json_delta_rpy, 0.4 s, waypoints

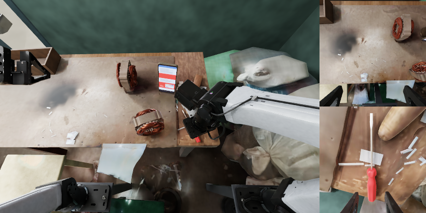R 223 -93 39, 3 1 -100, 38 -92 1, 41. L 277 353 303, 45 -2 -89, -2 -100 1, 95. Camera 62 21 563, 44 4 -90, 1 -100 -4

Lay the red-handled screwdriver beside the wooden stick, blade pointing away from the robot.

{"right": {"position": {"x": -8.3, "y": -2.8, "z": -4.1}, "rotation": {"roll": -0.9, "pitch": 1.8, "yaw": 0.1}}}
